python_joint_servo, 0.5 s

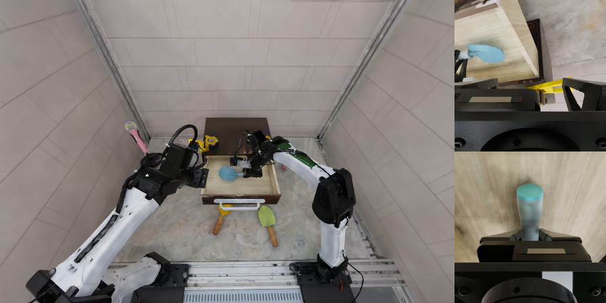R joints 29 119 104 -60 -20 -59, 374 -32 139, 5 42 -91, -100 0 -6, 23. L joints -26 69 71 -52 -8 -7, 302 177 270, 64 -18 -75, 29 96 2, 85. Camera -51 60 811, 64 -1 -77, -1 -100 0
right.servo_j([0.503, 2.072, 1.818, -1.053, -0.351, -1.034])
right.gripper.move(0.023)
left.servo_j([-0.461, 1.202, 1.247, -0.908, -0.135, -0.130])
left.gripper.move(0.085)

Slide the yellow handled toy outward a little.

right.servo_j([0.503, 2.058, 1.817, -1.053, -0.349, -1.034])
right.gripper.move(0.000)
left.servo_j([-0.681, 0.903, 0.890, -0.753, -0.261, -0.227])
left.gripper.move(0.086)
